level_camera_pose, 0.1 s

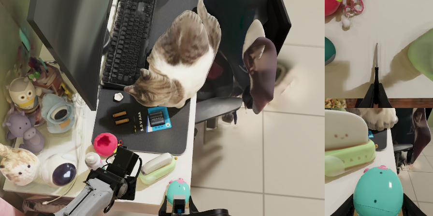R 47 1206 280, 1 30 95, 100 0 -1, 68. L -123 1193 314, 3 97 22, 99 0 -11, 8. Camera 1219, 0 90 44, 100 0 0
R512801320501530595600500499068 L469798328503597522599500489008

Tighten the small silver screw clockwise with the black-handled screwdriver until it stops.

R512801320501530595600500499063 L469801327502598520600500490007
